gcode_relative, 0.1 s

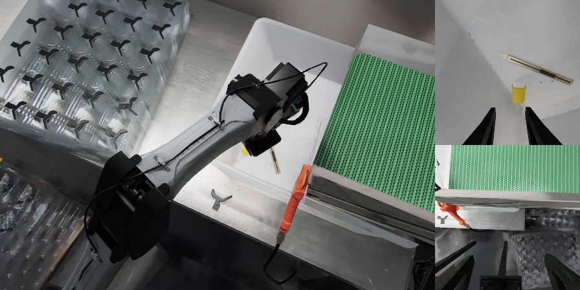R 273 -273 308, 46 1 -89, 0 -100 -1, 92. L 478 56 77, 24 6 -97, -57 -80 -19, 40. Camera 151 0 781, 36 15 -92, 38 -93 0

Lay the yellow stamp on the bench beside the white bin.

T2 G91 G1 X0.1 Y-0.3 Z-1.9 A0.0 B0.2 C-0.1 S39.8
